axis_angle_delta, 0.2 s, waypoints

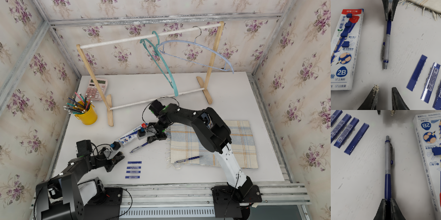R 261 92 24, -33 55 -77, 88 48 -3, 8. L 182 229 29, 42 -65 -63, -83 -55 2, 21. Camera -129 -7 923, 54 1 -84, -1 -100 -2

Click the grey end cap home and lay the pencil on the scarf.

right position: -0.2 0.5 3.0; rotation: 0.97 0.23 -0.09 3.6; gripper: 0.0
left position: 0.0 0.0 0.3; rotation: 0.19 -0.66 -0.72 0.7; gripper: 2.2
